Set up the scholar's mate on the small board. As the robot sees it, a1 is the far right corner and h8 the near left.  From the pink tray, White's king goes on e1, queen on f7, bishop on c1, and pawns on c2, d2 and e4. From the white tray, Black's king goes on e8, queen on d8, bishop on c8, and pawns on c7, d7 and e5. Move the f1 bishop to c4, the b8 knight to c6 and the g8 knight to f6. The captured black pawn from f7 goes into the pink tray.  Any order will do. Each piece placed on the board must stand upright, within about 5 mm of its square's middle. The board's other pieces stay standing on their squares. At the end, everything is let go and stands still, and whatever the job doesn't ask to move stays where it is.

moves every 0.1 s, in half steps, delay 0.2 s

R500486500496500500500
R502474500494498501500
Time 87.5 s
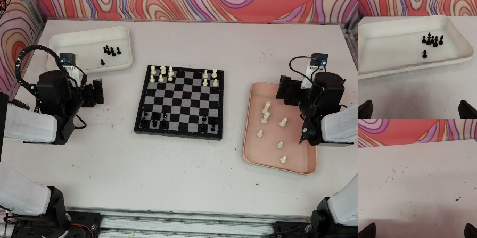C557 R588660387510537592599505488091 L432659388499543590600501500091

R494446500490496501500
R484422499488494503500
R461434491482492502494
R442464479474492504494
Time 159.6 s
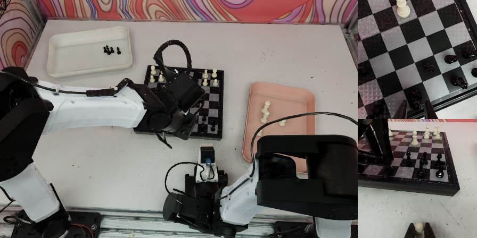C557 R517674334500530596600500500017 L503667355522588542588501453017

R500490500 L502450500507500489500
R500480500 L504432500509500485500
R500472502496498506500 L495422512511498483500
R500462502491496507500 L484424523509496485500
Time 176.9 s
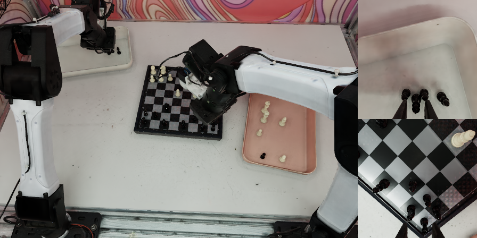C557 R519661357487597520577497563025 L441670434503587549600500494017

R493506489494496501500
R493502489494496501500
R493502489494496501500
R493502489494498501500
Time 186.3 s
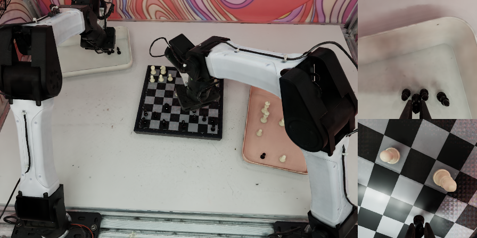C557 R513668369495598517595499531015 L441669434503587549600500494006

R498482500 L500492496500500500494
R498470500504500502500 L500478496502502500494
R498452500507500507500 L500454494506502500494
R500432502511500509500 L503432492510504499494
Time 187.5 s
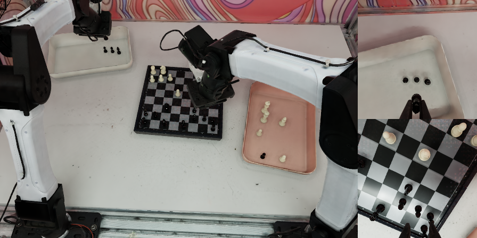C557 R521657363492597523594500533019 L444650428506583555600499491006

R565468489527488510500 L556474424506502495494
R563468491529488510500 L556468432511502493494
R563474487527486510500 L553464438512500495494
R561478487525486510500 L551466440514500495494
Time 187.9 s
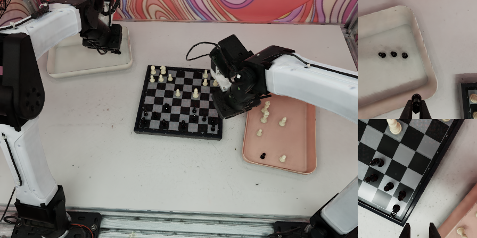C557 R535657358490595529593499537019 L454651414510586550599497486006

R559484487523484510500 L551470438512498495494
R555492487521484510500 L549472436512498495494
R549508486515482509500 L549472438512498495494
R543520488511482507500 L547474438512498495494
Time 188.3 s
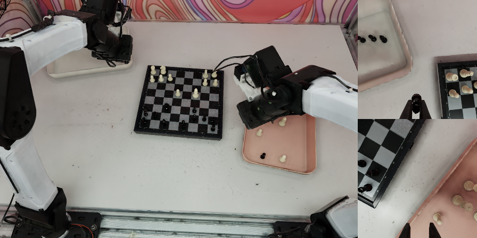C557 R548657353488593536592496540019 L463650402513585550598495483006

R524532496507484507500 L545476438512498495494
R508536503503484506500 L545478436510496495494
R491516511505488506500 L545480436510496495494
R487502515507492509500 L545480436510496495494
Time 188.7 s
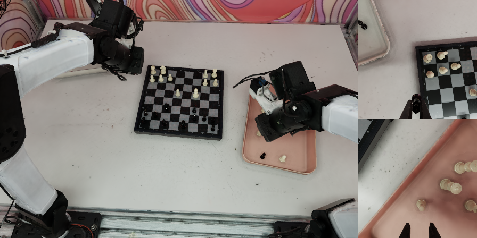C557 R558664349487593535590496544019 L472649391516585551598494480006

R487492515507494509500 L544482435510496495494
R489490511505496508500 L544482435510496495494
R489492507505498506500 L542484435508494495494
R489492507503498506500 L542484435508494495494
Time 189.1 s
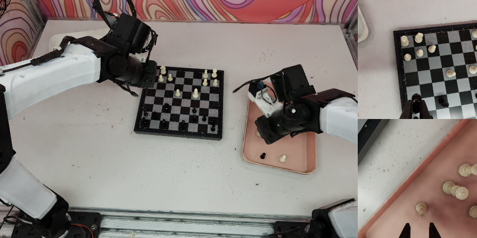C557 R558666349485592535588496547019 L479649381518584551597493477006

R491492507503498506500 L540488433508494495494
R494494503 L536492431506494495494
R496494504 L532510434504494498494
R500496502 L527522442504492500494
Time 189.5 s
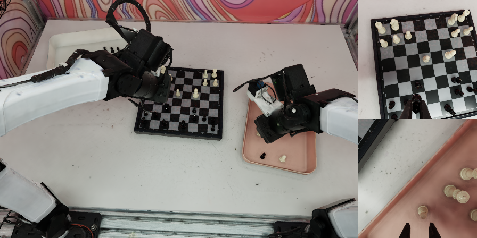C557 R557666350483592536587498548019 L490648368521583552596491474006

R500496502 L511522463504492502494
L504530480502492504494
L502536494501492506494
L502544494499494508494
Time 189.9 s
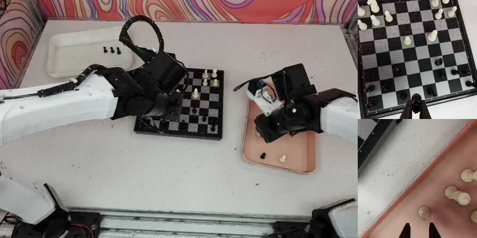C557 R556666350481591536587499549019 L496651359522584550596492472006

L503544490499496508494
L499536494500496506494
L498528498501496506494
L496526500501496506494
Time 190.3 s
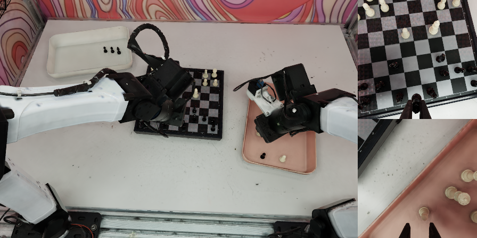C557 R556666350481591536587499549019 L497656358519586548596494473006

L496524498501496506494
L496522498501498506494
L498522500501498506494
L498522500503498506494
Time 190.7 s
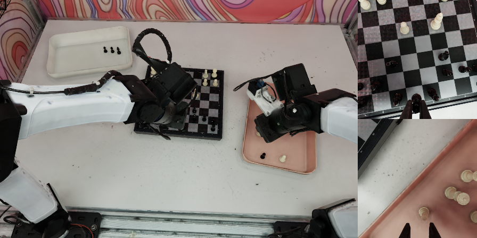C557 R556666350481591536587498549019 L497660357517587547596496474006

L496514500504498504494
L496506500506498502494
L496502500506498502494
L494502500506498502494
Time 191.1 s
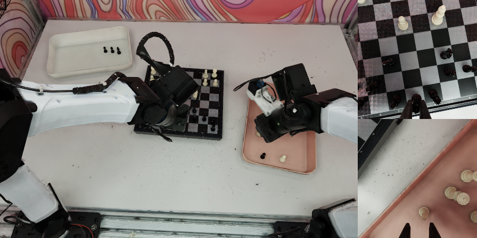C557 R556666350481591536587498549019 L497662357515588545596497474006

L494504500
L494504500
L494504498
L494502500
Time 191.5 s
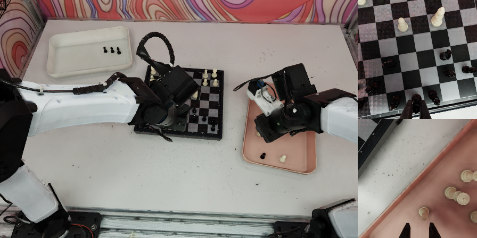C557 R556666350481591536587498549019 L498662357515587546596497474006

hold
hold
hold
hold
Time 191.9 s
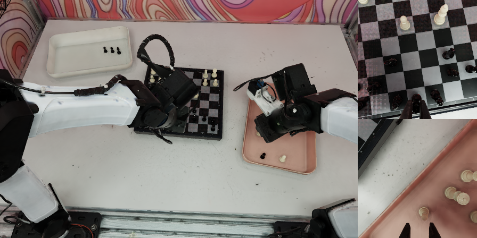C557 R556666350481591536587498549019 L497663357513587548597499474006

hold
R504500502 L500502498
R507500507 L502508498498500500494
R509512507496500498500 L502510498
R507524507494500498500 L502510498498500502494
R504528500492500497500 L502510498
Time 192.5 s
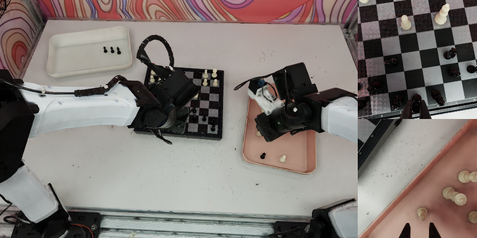C557 R557665351481591537588498548019 L497664357513587548597499475006

R502532500492500497500 L502510498
R500530500492500497500 L502510498
R500532500492498497500 L502510498
R500534498492500497500 L502510498
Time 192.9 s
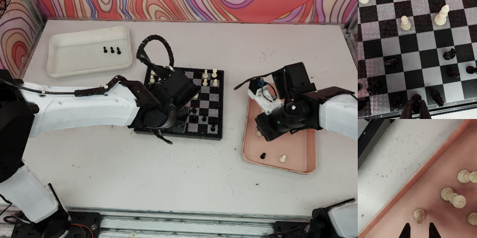C557 R558667352483592535588498548019 L497663357514587548597499475006

R500528500 L502508498
R500528498494500500500 L502504500
R502530496492500497500
R502530494492500497500
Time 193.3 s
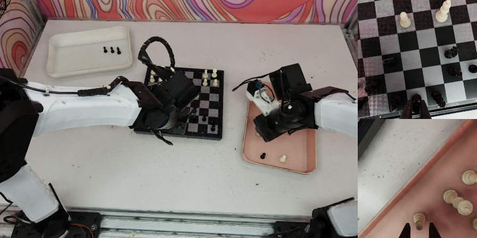C557 R557670352483593533588499548019 L497665357513587547597500475006

R502524494494500498500
R502518494
R502518494
R503518492
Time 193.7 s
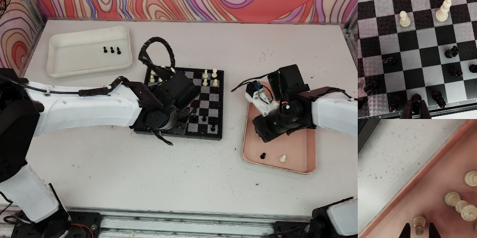C557 R557671352484593532588499548019 L497665357512587547597500475006

R503518492
R503518490
R503516490
R503510492
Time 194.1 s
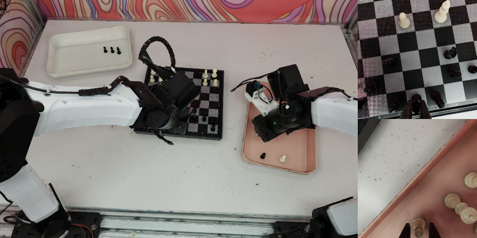C557 R557672352484593532588499548019 L497665357513587547597500475006

R500504496
hold
hold
R500500500498500500487 L498502498500500500514
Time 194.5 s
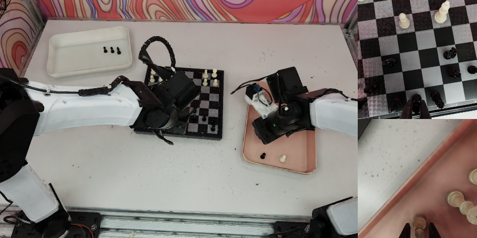C557 R558673351484594530588499548019 L497665357513587547597500475006

R500500500498500502487 L498502498500500500510
R500500500500500502494 L498502498498500500508
L498500498
R498490500502498502500 L498490498500500498500
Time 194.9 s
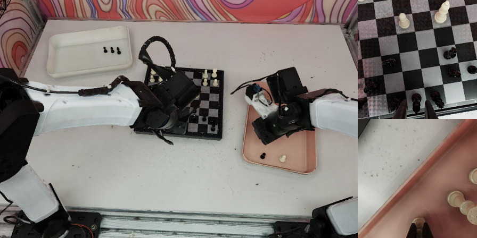C557 R558674351485594530588499548008 L497665357513587547597500475017

R498480500506498502500 L500480498502500496500
R498464498510498505500 L500460500507500491500
R498446498514498505500 L502442500509500487500
R494430500514498505500 L495424510511498485500
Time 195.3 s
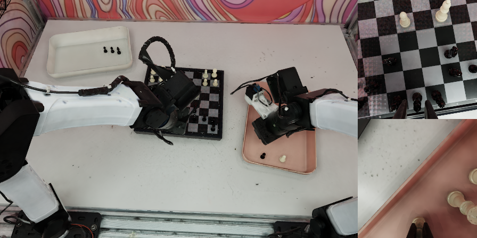C557 R558673352484594531588499548008 L497665357512587547597500475017

R488422501510498505500 L489420517509498487500
R470434520504496502500 L475440540507498491500
R455444538 L463458559504498494500
R440466547 L454478568504498498500
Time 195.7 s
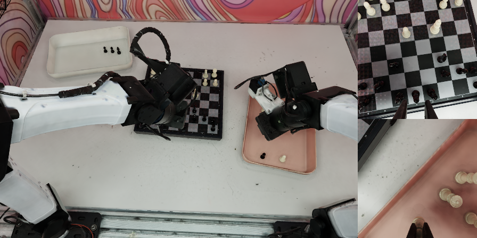C557 R557664352482591537588497548008 L497656358517584551597495475017

R440488549 L458484569
R440494551496502502500 L466486569504504500500
R439490555 L470488576504506498500
R437486559 L469490578504506498500
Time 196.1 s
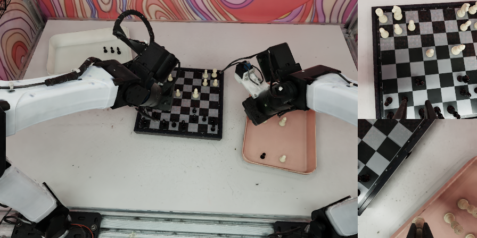C557 R548660360481591536586498551008 L488653369514584552598495481017

R437486559 L469490578506506499500
R437486559 L471488580506506499500
R437488559 L473486580508506497500
R437488557500502500500 L471486582508506497500
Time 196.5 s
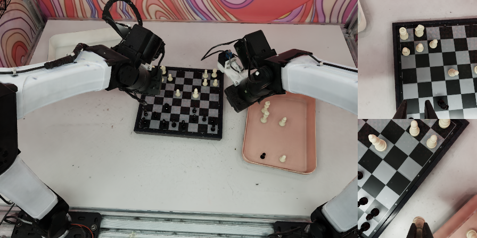C557 R538660370480591536585499552008 L480653380512585552598497483017

R437490555 L469486582508506497500
R437492553 L469486582508506497500
R437494553498502500500 L469486582508506497500
R438498551 L469486582508504499500
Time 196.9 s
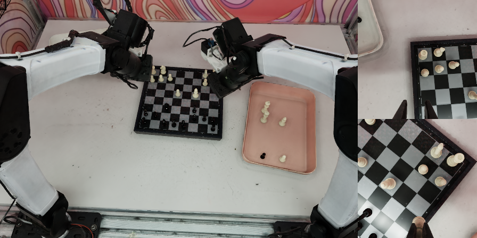C557 R528660380479591536585499552008 L474653392511585552599497484017

R440502551496502500500 L469486584508504499500
R440510547494500498500 L467488582508504499500
R440516545492500497500 L461490577506504499500
R451528532490500495500 L460492575504504500500
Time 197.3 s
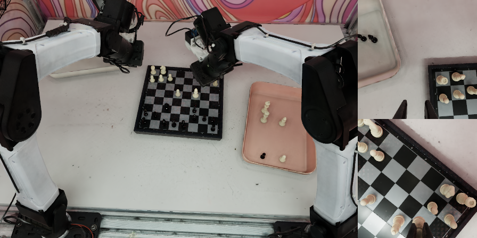C557 R519660389479591536585499553008 L468653403510584554599498486017

R464538521489502493500 L460492575
R482528502491502493500 L462494573504504500500
R490512495492502495500 L460496571
R497496492 L460508567500504500500
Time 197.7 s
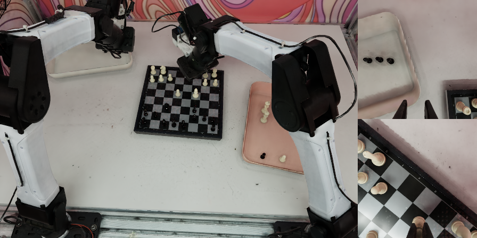C557 R510666398480593532584500554008 L460652417508582556599498487017

R494488496 L462516565500504502500
R492490497 L476516542
R494494496 L484526529496504502500
R494494498 L490530521494504500500
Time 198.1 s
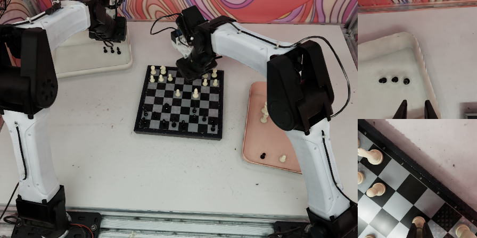C557 R510668398481594530585500553008 L453653428507582556599499489017

R494496500 L490530525
L488528521496502500500
L489524513
R502504500 L495516512498502500500
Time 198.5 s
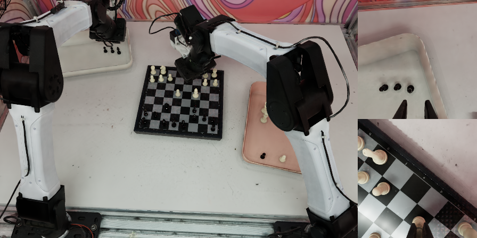C557 R509666397481594530585500553008 L452659431506584553599500489017

R502506498 L495514510
R502504498 L495514510
R502504498 L495516510500502500500
R502504498 L495516510500502500500
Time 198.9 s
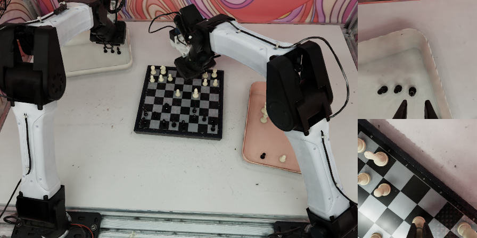C557 R509666397481593530585500553008 L451662432506586551599500489017

R502504498 L495516512
R500504498 L495508512
R500504498 L495500512
L495494512
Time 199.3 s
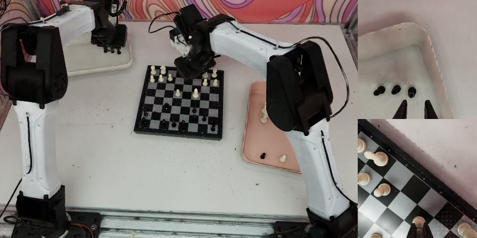C557 R509666397481593530585500553008 L451665432505587549599500489017

L495492512
L495492512
L495492512
L497492512
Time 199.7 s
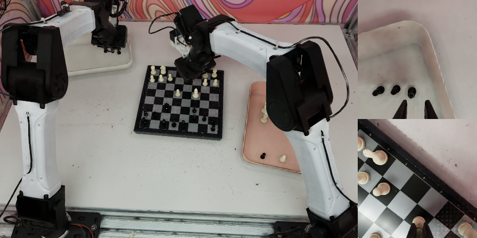C557 R509667397481594530585500553008 L451666432505587549599500489017

L499494512
L501496508
L504500504
hold
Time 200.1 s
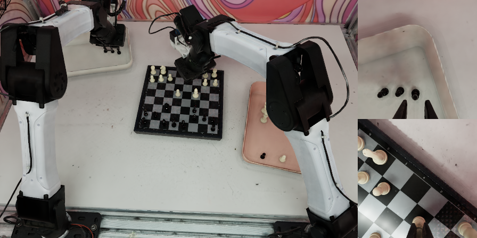C557 R509667397481594530585500553008 L450665433505586550599501488017

hold
L500504498
L500504498
hold
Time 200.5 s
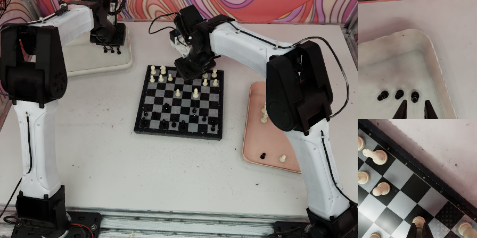C557 R509667397481594530585500553008 L450665434506586551599501488017

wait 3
R500504500 L498510500496500500500
R500510500500500498500 L496520500
R500510498 L496518500
R500508500 L494516498
R500506500500500498500 L496512500498500500500
R502506502 L496516500
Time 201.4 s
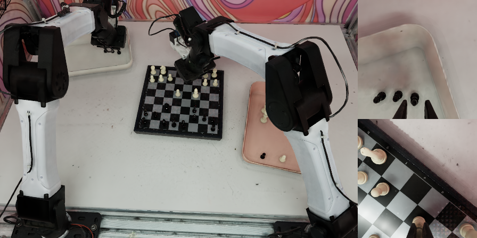C557 R509668397482594529585500553008 L450668434506587550599500488017

R502506502 L498520498496500502500
R500504502 L498522498
L498520498
L498510500
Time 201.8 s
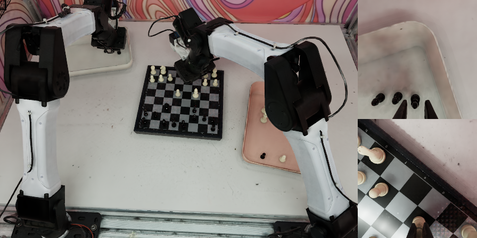C557 R509669397482594530585499553008 L450670434506587549599500488017

L498506500
L498504498
L498504498
L498506496
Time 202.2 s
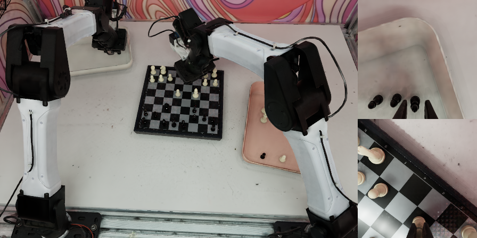C557 R509669397482594530585499553008 L450671434506587549599500488017

L498506496
L498506496
L498506496
L498506496
L498502498
hold
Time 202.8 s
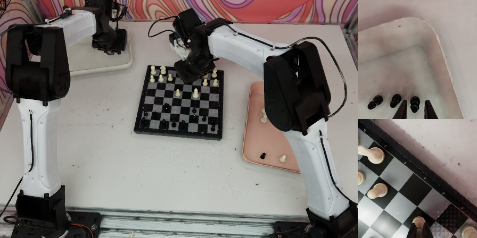C557 R509669397483594529585499553008 L450671434506587549599500488017

hold
hold
R500500500500500498513 L500500498498500500483
R500500500500500498513 L500502498498500500483
R500498500500500498509 L500500498498500500493
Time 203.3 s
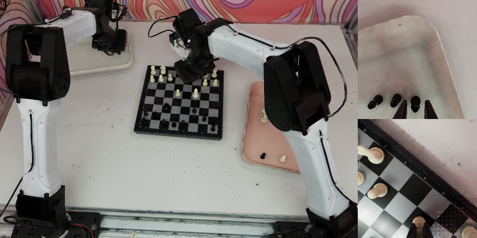C557 R509669397483594530585499553009 L450671434506587549599500488012

R500496500 L500500498498500500493
R500478500502500502500 L500486498500500500493
R500466500504500502500 L500474498502500498493
R500444500508500505500 L502452496506500499493
